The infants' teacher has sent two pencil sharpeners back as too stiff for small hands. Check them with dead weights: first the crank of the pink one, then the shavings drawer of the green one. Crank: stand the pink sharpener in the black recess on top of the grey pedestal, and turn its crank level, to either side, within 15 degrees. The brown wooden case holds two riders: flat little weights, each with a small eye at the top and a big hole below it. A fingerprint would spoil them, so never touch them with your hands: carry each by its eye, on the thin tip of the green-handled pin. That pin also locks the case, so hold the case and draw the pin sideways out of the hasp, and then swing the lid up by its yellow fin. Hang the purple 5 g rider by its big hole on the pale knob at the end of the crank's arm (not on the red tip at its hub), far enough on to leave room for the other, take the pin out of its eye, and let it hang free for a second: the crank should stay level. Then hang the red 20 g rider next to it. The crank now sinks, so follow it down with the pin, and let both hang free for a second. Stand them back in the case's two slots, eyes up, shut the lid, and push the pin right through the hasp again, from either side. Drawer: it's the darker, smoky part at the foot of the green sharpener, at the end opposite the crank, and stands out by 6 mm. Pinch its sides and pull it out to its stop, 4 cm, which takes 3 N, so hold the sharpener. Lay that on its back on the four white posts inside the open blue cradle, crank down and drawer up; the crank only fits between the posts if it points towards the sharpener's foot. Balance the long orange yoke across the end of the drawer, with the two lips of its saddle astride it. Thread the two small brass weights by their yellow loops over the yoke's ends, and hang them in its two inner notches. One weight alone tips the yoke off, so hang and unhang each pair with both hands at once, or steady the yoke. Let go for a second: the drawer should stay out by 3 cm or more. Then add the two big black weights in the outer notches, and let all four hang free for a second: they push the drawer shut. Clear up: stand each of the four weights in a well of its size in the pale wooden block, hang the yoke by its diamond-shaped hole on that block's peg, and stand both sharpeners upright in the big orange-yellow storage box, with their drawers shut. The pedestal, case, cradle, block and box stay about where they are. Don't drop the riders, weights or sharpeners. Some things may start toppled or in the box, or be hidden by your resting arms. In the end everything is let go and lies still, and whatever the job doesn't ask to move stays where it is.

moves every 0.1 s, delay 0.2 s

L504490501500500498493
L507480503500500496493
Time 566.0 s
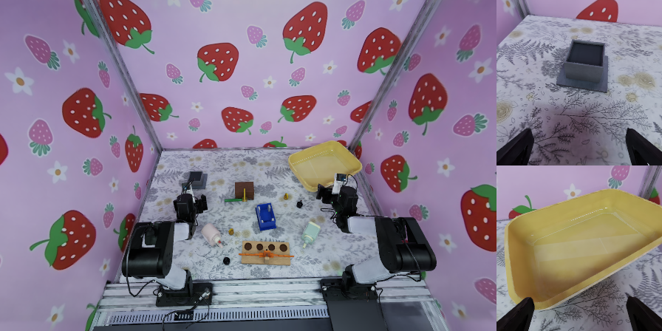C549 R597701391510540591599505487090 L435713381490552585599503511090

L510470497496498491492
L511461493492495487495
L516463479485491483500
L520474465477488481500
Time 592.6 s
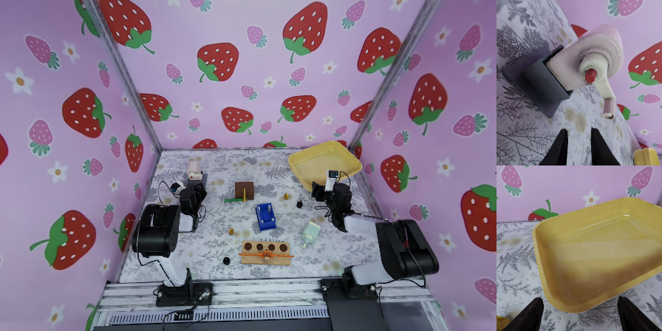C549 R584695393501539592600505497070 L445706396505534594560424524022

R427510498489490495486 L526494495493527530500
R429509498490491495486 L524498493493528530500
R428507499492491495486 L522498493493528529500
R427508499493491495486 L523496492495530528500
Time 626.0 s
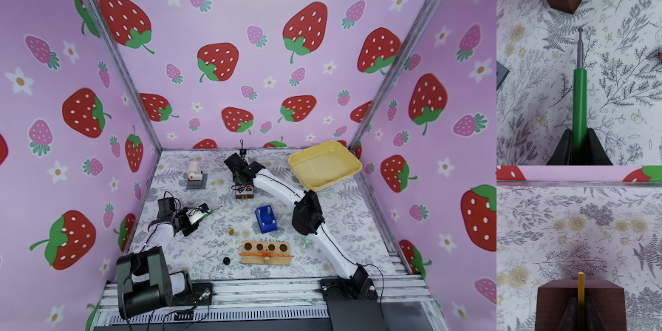C549 R496700410503574567600496499006 L445715355541578548546527416013

R500502501
R500502501500500499522
R500502501500500499522
R499500502501500500512
R497496502
R497496502
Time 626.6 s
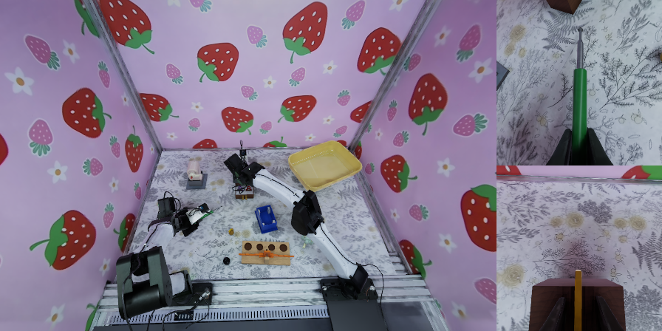C549 R497702410505575566600494499027 L445715355541578548546527416013

R497496502
R497496502
R497496502
R498496502
R498497501
R499497500
R499498500
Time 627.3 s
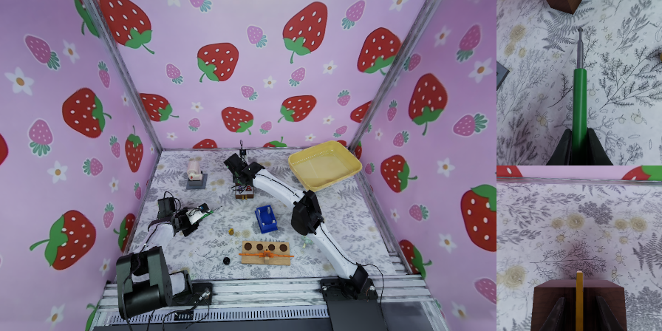C549 R497701411504574567600495499027 L445715355541578548546527416013

hold
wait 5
R497489491501498500500 L507496500500499499490
R493480483501497500500 L513493501500498499490
R493470478502496501500 L522485503499490497490
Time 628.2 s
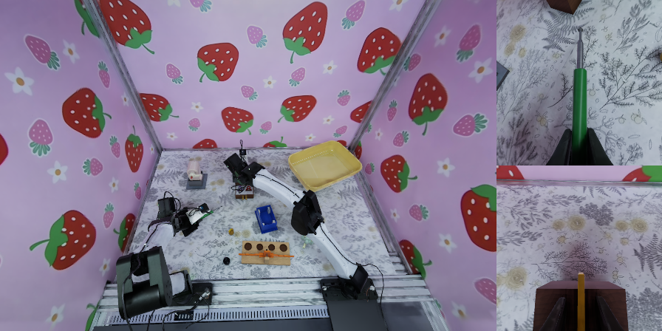C549 R496701411504574567600496499027 L445715355541578547546527416013

R494461476502495503500 L526479504499481496490
R509455481504494504500 L533470510499472493490
R521452488506492506500 L537465516499464491490
R528457490509484508500 L540478518495458491490
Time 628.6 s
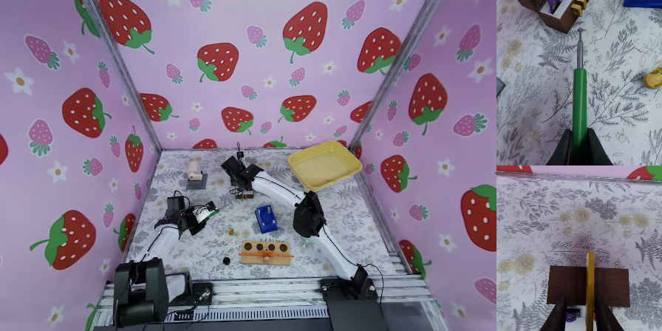C549 R495698404502574567600494503027 L455711354543577548549525417013

R527460492512477511500 L540487520494454492490
R527467494514470513500 L538492522495451493490
R522470495517465515500 L537494521497449493490
R518474493518461516500 L537493522500449492490
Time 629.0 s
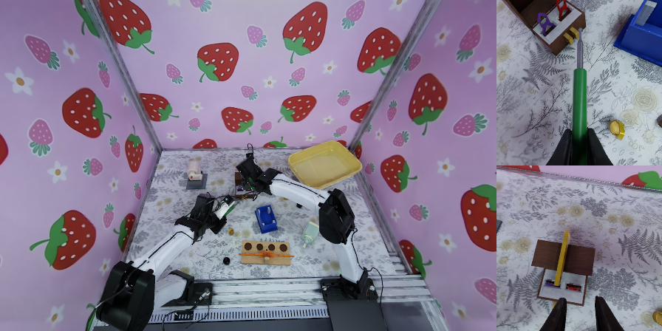C549 R507692396491573568598495517027 L474708353534580549569514429013

R515476490520458516500 L537493522502449492490
R512478488521456516500 L531498520502452492490
R511480485521455516500 L526502517503456493490
R508490486520454515500 L507499514504463495490
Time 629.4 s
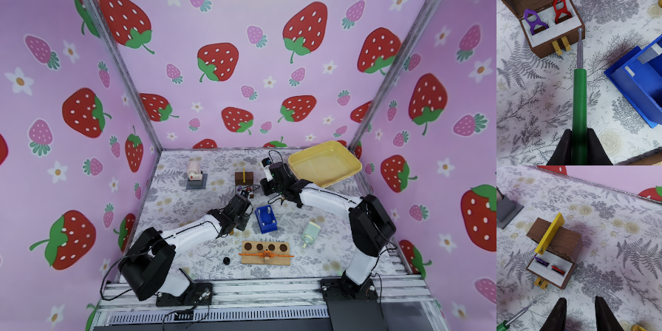C549 R519693393463565567589502546027 L493710355519584551590505458013

R507501486519454515500 L493495512505470496490
R502502486519456514500 L486491510506478498490
R499505486518458513500 L488490510506485500490
R495504484514466511500 L491490511506490501490
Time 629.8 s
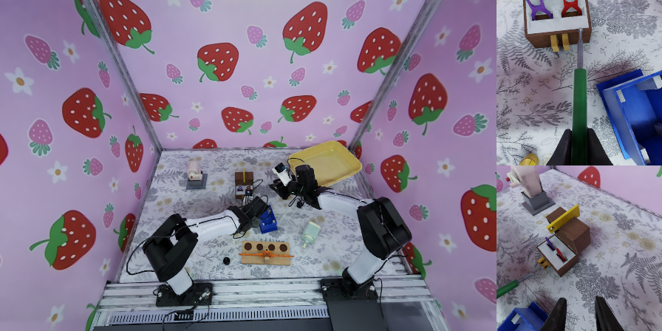C549 R527695391435551556566504575027 L500713356508585553599500485013

R495501483511472509500 L494489511507493501490
R495496486508481507500 L495489511507494502490
R496495489505487505500 L495489511507495502490
R497496492503492504500 L496490510506496502490
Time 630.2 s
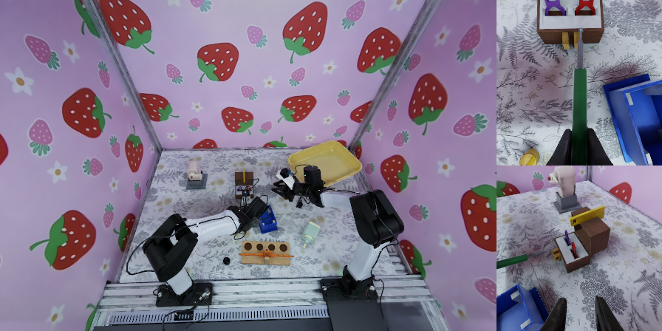C549 R527699389418541540543500590027 L498713356505585553600499492013

R498497495502494503500 L496494507504497502490
R499498496501495503500 L497497504503498501490
R500499496500496503500 L498499502
R500500497500497502500
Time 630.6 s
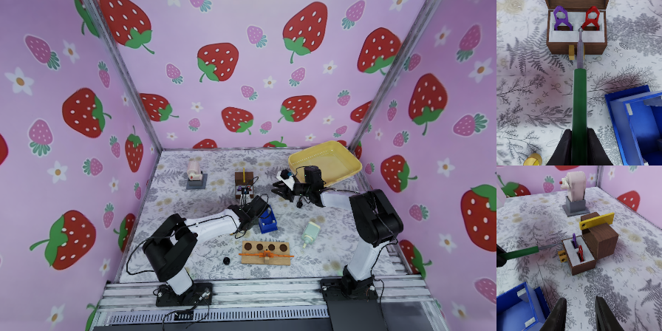C549 R526697388415538536538497593027 L498711358502582557600500496013

hold
hold
hold
hold
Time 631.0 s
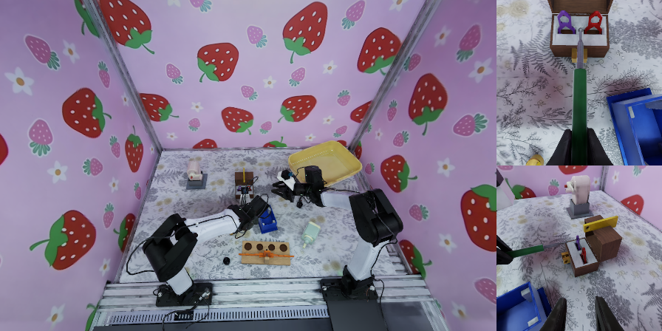C549 R526697387413536533535498594027 L497711359501581558600501496013

hold
L493502500499499499490
L485504500
L482504501
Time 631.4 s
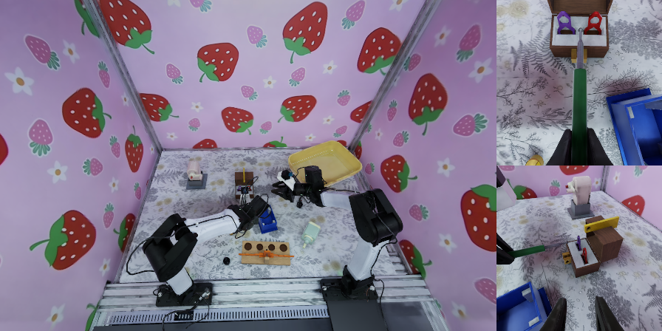C549 R526697387413536533535498594027 L497710359501581559600501497013

L483501501500501498490
L492494508502503496490
L496491514503504494490
L500502512501506497490
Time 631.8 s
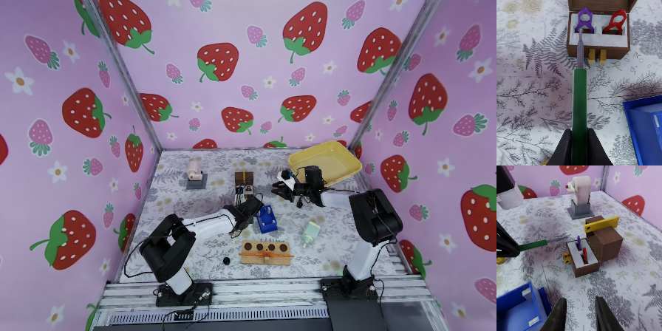C549 R526697387413536533535498594027 L491712360498581558600502501013

L502513506498507500490
L505515500497507502490
L505514497496506502490
L503510496496505501490
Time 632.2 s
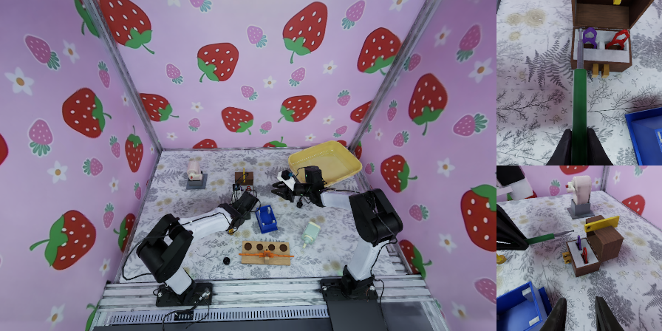C549 R526697387413536533535498594027 L490712364501580560600499499013

L503506497497504500490
L503506497498503500490
L502505497498503500490
L501505497498503500490
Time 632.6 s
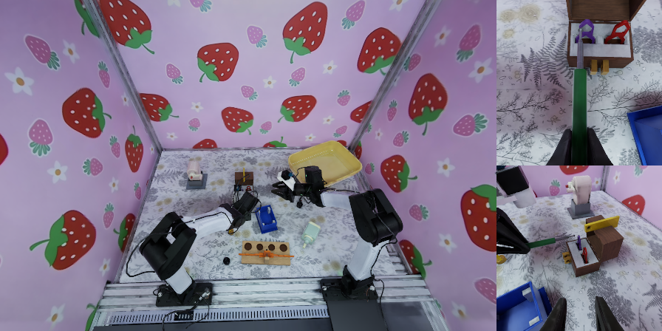C549 R526697387413536533535498594027 L490714364501581559600501497013

L500505497
L500504498
hold
hold
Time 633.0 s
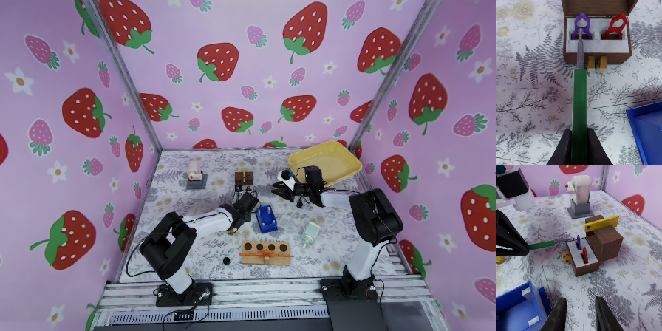C549 R526697387413536533535498594027 L490715364503582558600500494013

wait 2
L502496505501500499490
L504492510
L503494514
L502494516501502499490
L501496513
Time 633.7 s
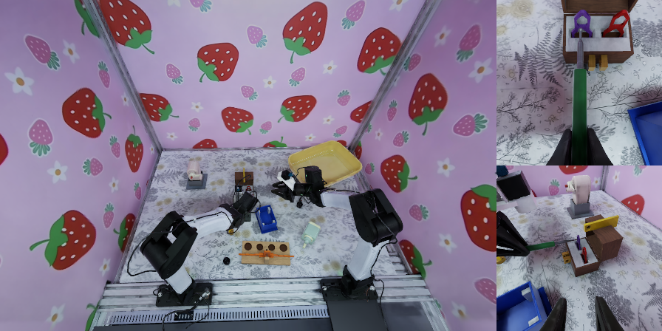C549 R526697387413536533535498594027 L490715364503582557600501494013

L501497511501502500490
L504496508
L505495506
L505493506
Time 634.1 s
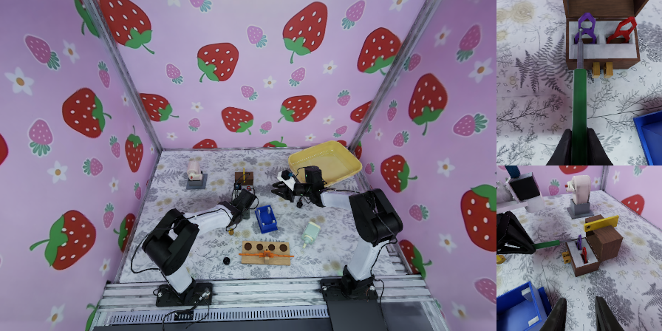C549 R526697387413536533535498594027 L489716367503583556600502493013

L505492507
L505492506
L505492506
L504493505
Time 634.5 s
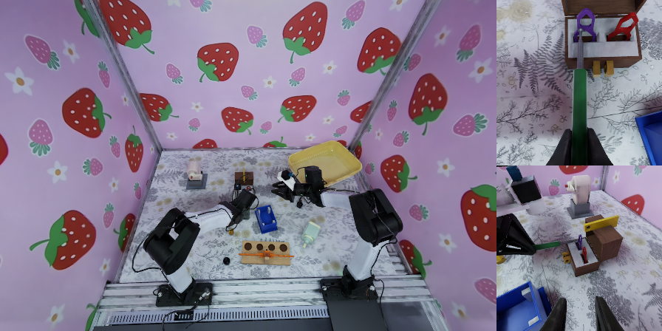C549 R526697387413536533535498594027 L489717367502583556600502492013

L503495504
L501498502
hold
hold
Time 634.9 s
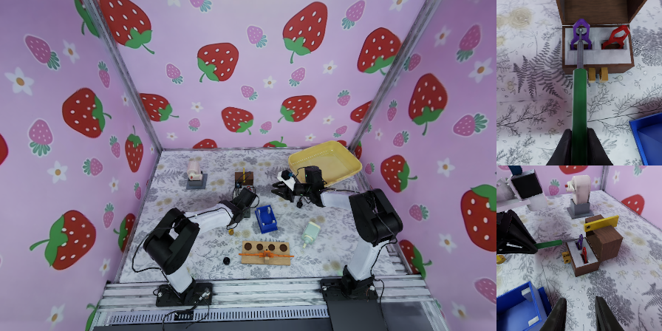C549 R526697387413536533535498594027 L490715368504582557600501492013

hold
L500500501
L500500503499499501490
L501500505499498501490
L503500505499498500490
L500502501
L497504498
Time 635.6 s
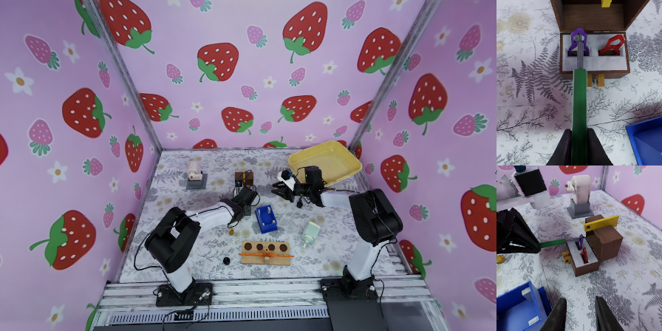C549 R526697387413536533535498594027 L491714370504581558600500493013

L496504496
L496504496
L497504496
L497504496
L497503497
L497503497
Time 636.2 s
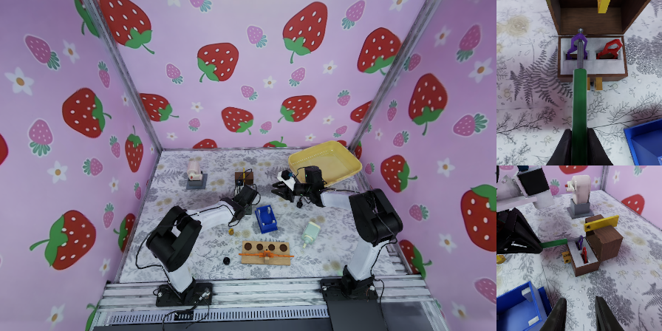C549 R526697387413536533535498594027 L492714371504581558600500493013

L498502498
L499501499
hold
hold
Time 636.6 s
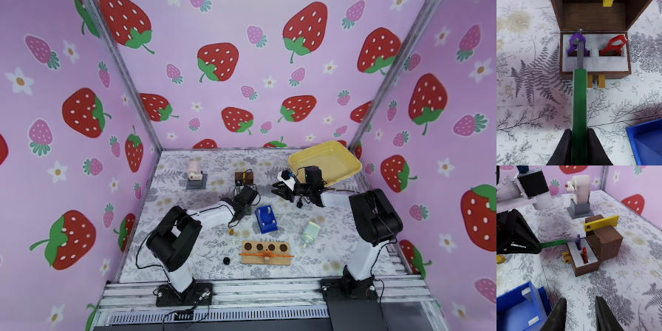C549 R526697387413536533535498594027 L491715370503582557600500494013

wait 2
L502494499502500499490
L504487497503501498490
L506482495503501498490
L506477493504502498490
L504473493504501498490
L501472496503499498490
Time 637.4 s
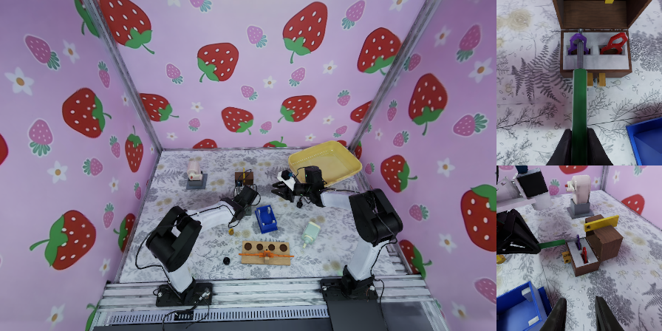C549 R526697387413536533535498594027 L491714369503582557600500494013

L498473498502498500490
L498473500501497501490
L498473501501497501490
L498473501501497501490
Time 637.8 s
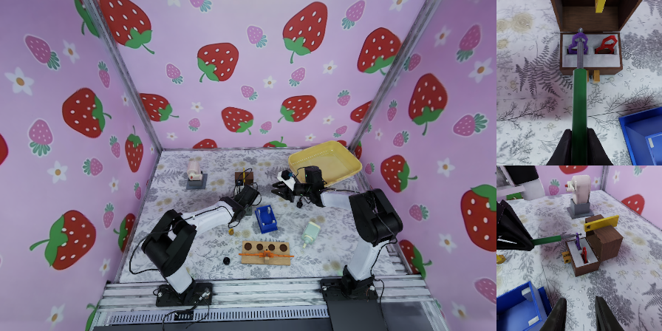C549 R526697387413536533535498594027 L492710368503583556600500494013

L498477500
L497480499
L497484499
L499485500503499500490
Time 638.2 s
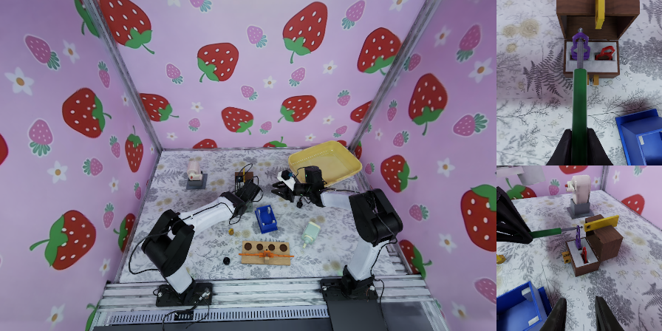C549 R526697387413536533535498594027 L492706368501584555600501496013

L500484502504499499490
L501483502505499498490
L501484502505500498490
L501484502505500498490
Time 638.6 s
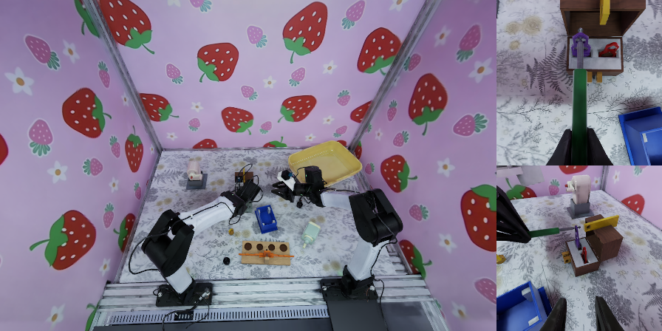C549 R526697387413536533535498594027 L491706367500584554600502497013

L501486502504500499490
L501492502
L501497501
hold
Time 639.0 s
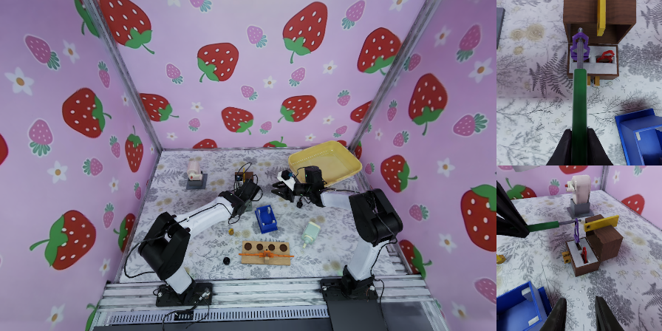C549 R526697387413536533535498594027 L491702368501582557600501497013

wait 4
L500501498
L499501496
L495503489498500501490
L490505482497500502490
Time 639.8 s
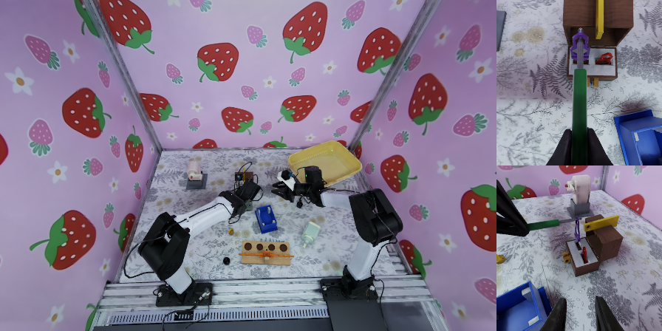C549 R526697387413536533535498594027 L491702368501582557600501497013

L479503480496499502490
L469503480495497502490
L458501483496498502490
L451502486496499502490
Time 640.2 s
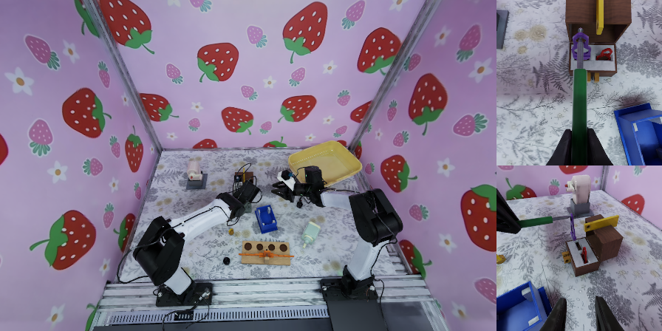C549 R526697387413536533535498594027 L490700365501582557600501496013

L442504489496501501490
L440505493496503501490
L439507495495505500490
L441508497496507500490
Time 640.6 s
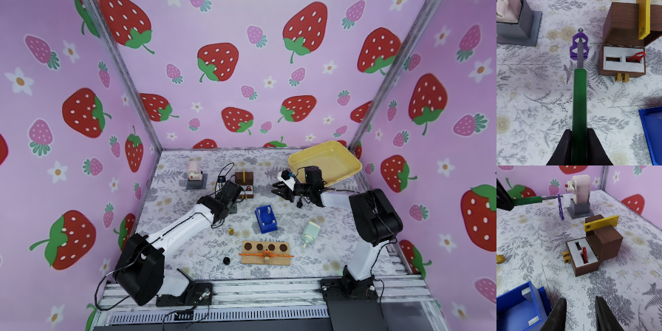C549 R526697387413536533535498594027 L472696363498581558600501503013

L451505503497509500490
L459502509499511499490
L475506517498512498490
L485510522497511498490
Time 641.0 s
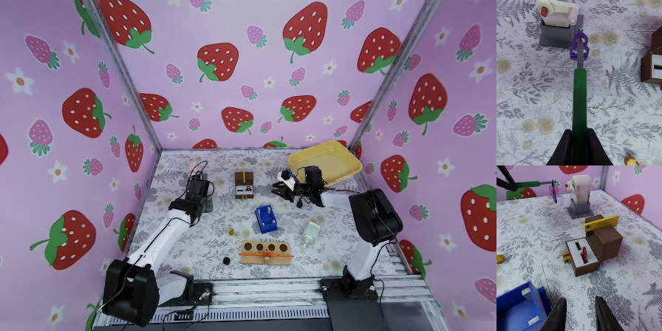C549 R526697387413536533535498594027 L450695363494582556600502507013

L500504523499511498490
L507497522502510498490
L508492517504508497490
L506493514504506497490
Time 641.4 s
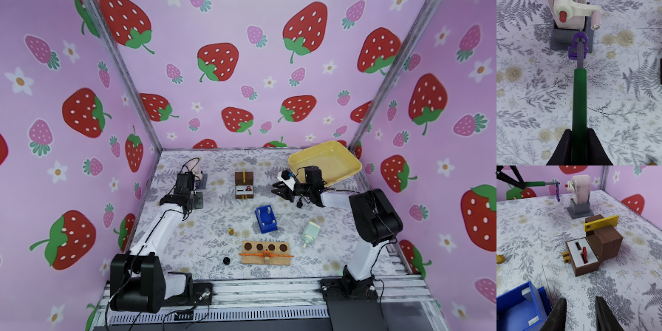C549 R526697387413536533535498594027 L442696367496585553600503502013

L505498510502505497490
L505502507501504497490
L505503507501503497490
L504503507501503497490
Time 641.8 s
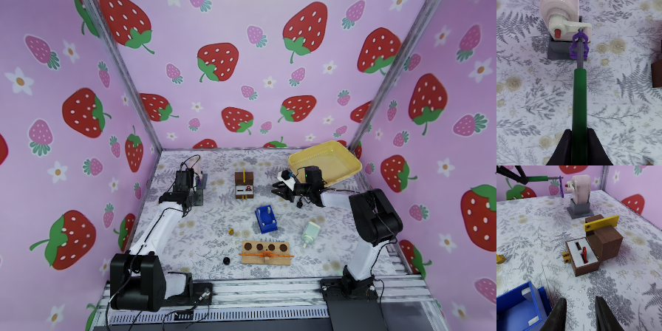C549 R526697387413536533535498594027 L443693369498583556600503499013

L504503507501503497490
L504503507501503497490
L504503506501502498490
L503501504
